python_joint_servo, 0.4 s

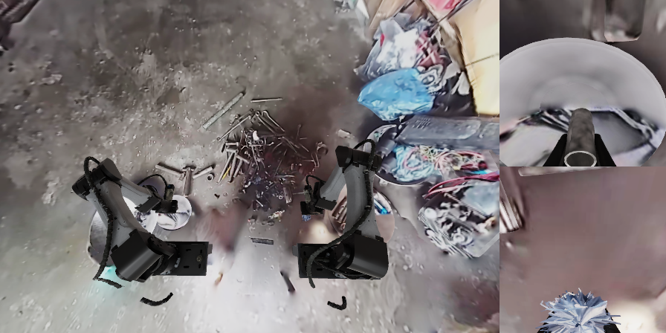R joints -16 191 70 32 0 -19, 197 -287 59, 1 0 -100, 4 -100 0, 30. L joints 46 189 83 17 3 46, 198 424 55, 5 -2 -100, 0 -100 2, 23. Camera 52 4 1022, 38 1 -93, 1 -100 -1
right.servo_j([-0.286, 3.329, 1.213, 0.551, -0.004, -0.325])
right.gripper.move(0.030)
left.servo_j([0.805, 3.306, 1.457, 0.299, 0.050, 0.806])
left.gripper.move(0.023)

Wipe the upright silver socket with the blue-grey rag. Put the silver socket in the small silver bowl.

right.servo_j([-0.288, 3.323, 1.215, 0.523, -0.001, -0.328])
right.gripper.move(0.018)
left.servo_j([0.809, 3.313, 1.462, 0.275, -0.006, 0.806])
left.gripper.move(0.012)
